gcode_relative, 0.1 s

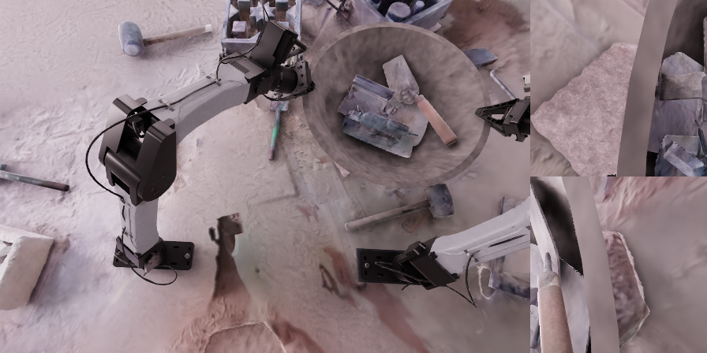R 369 -485 157, 53 56 -63, -10 -70 -71, 12. L 428 -68 159, 31 -66 -68, -9 -74 67, 12. Camera 19 12 762, 27 3 -96, 5 -100 -2

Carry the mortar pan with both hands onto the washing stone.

T1 G91 G1 X-0.6 Y-1.4 Z-0.2 A-0.6 B0.0 C0.1 S0.0
T2 G91 G1 X-0.6 Y-0.4 Z0.5 A-0.4 B0.5 C-0.1 S0.0
